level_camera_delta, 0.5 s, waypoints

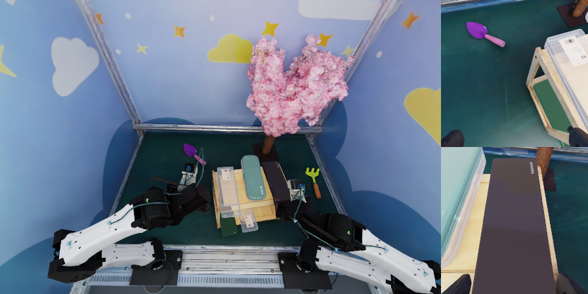R 264 655 294, -11 58 80, 99 0 14, 80. L -89 597 301, 13 68 73, 98 1 -19, 91. Camera 899, 2 77 64, 100 -2 0

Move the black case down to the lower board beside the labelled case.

R497502502501500501493 L501500499500500500501
